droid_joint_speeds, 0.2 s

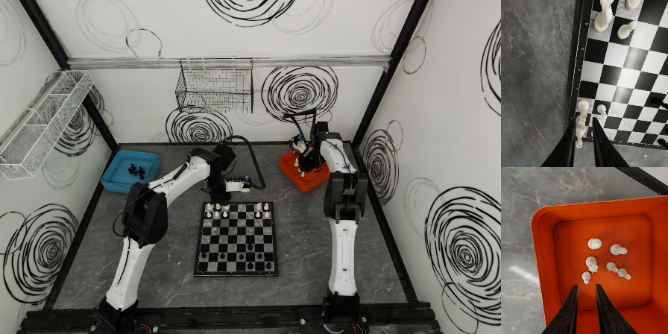R joints -3 143 129 -59 -10 -31, 551 -301 60, 30 17 -94, 49 -87 -1, 23. L joints -32 133 117 -68 8 48, 391 27 69, 1 -16 -99, -99 -16 1, 23. Camera -135 -55 896, 64 -2 -77, -2 -100 0

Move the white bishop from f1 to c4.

[0.00, 0.00, 0.00, 0.00, 0.00, 0.00, 0.74, 0.00, 0.01, -0.08, 0.11, 0.00, 0.00, 0.75]
